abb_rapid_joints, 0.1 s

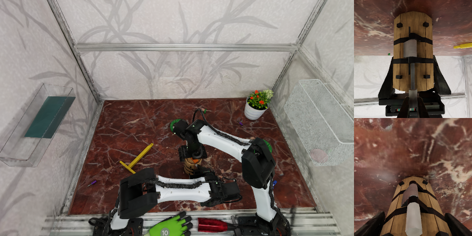R joints 46 119 99 -71 0 39, 274 -18 76, -1 0 -100, 14 -99 0, 79. L joints -80 113 82 -60 -60 91, 206 -30 133, 85 15 -51, -16 99 1, 10. Camera -124 66 885, 63 -1 -78, -1 -100 1
T_ROB_R: MoveAbsJ [45.6,119.1,98.9,-70.5,-0.2,39.1], vmax, fine, tool0;
T_ROB_R: g_MoveTo 78.8;
T_ROB_L: MoveAbsJ [-79.7,112.6,82.4,-59.7,-59.6,91.4], vmax, fine, tool0;
T_ROB_L: g_MoveTo 9.7;

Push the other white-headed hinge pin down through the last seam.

T_ROB_R: g_MoveTo 71.4;
T_ROB_L: MoveAbsJ [-79.7,115.2,80.8,-57.4,-59.6,89.5], vmax, fine, tool0;
T_ROB_L: g_MoveTo 3.8;
